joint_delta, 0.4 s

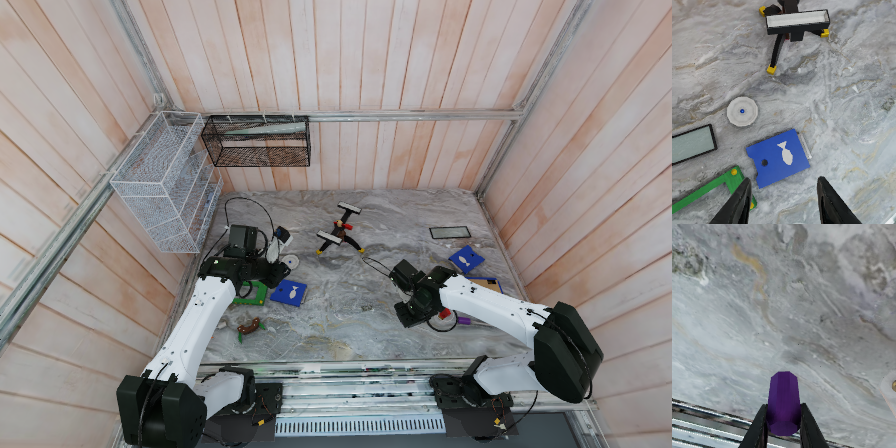R joints 40 80 50 -56 0 20, 180 -157 62, 4 4 -100, 34 -94 -3, 22. L joints -8 68 59 -47 18 22, 292 208 185, 47 -38 -79, -60 -80 3, 46. Camera -117 59 880, 63 -1 -78, -2 -100 0

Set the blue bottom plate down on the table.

R500505500460499499487 L499507490522478496501
